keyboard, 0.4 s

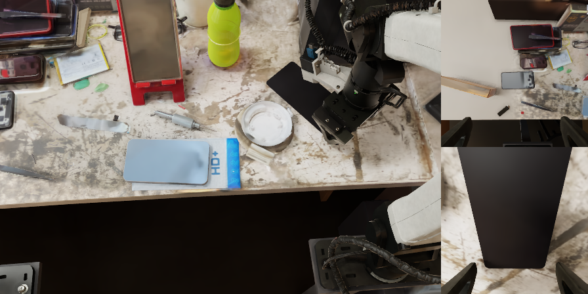R 214 681 355, 1 100 -1, 73 0 68, 86. L -437 393 351, -4 89 46, 100 1 6, 94. Camera 702, 0 91 41, 100 0 0

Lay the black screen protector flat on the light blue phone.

R> a1 f1
